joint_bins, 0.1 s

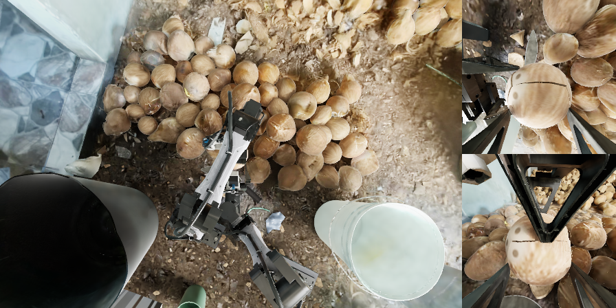R joints 67 120 48 56 42 10, 291 186 217, 90 40 -20, 41 -91 1, 86. L joints 0 116 105 -89 1 -115, 346 205 268, -16 -2 -99, 89 42 -15, 82. Camera 257 184 1045, 9 4 -100, 44 -90 0

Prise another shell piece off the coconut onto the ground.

128 128 128 128 128 128 192 128 129 129 127 128 135 183
